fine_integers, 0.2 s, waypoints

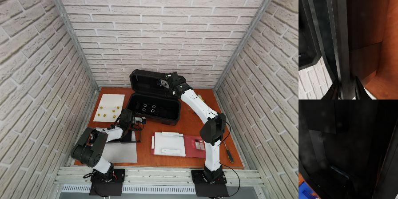R 539 -119 282, 84 -21 -50, 49 -8 87, 0. L 393 177 96, 83 -20 -51, -50 13 -86, 24. Camera -118 60 895, 63 0 -78, 1 -100 1
53934,-11932,28157,16975,13793,7637,0,39295,17670,9566,-14134,18146,-10174,2354

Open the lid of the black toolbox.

54221,-12117,28525,16941,13618,7856,0,39295,17670,9564,-14141,18140,-10181,0
